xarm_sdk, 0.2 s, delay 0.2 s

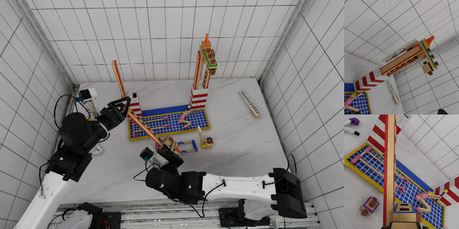R 214 23 220, 91 22 -35, 40 -71 58, 31. L 311 143 391, 83 -55 -7, -28 -52 81, 64. Camera -99 -2 933, 55 -2 -83, -4 -100 0
right.set_servo_cartesian([214.1, 22.5, 219.9, 121.1, -47.6, 79.7])
right.set_gripper_position(278)
left.set_servo_cartesian([311.4, 143.1, 390.8, 94.9, -35.5, 53.5])
left.set_gripper_position(575)

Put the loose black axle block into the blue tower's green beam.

right.set_servo_cartesian([246.8, 39.7, 240.8, 136.0, -71.8, 55.2])
right.set_gripper_position(0)
left.set_servo_cartesian([342.8, 144.7, 388.4, 93.8, -31.9, 59.3])
left.set_gripper_position(585)
